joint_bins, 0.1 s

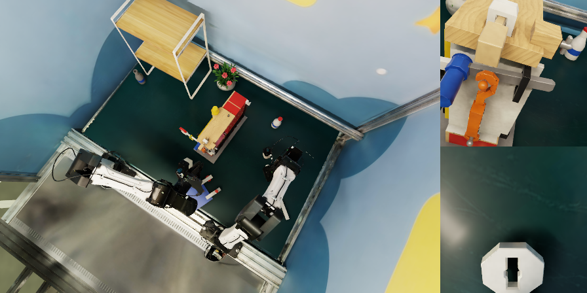R joints -7 120 87 -59 -1 -57, 383 -350 22, -3 0 -100, 77 -64 -3, 15. L joints -79 105 71 -23 -69 -72, 225 -57 168, 95 -3 -30, 6 -96 28, 14. Camera 183 -180 1007, 18 11 -98, 53 -84 1

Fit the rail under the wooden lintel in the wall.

132 128 127 128 128 117 0 128 128 128 128 128 128 38
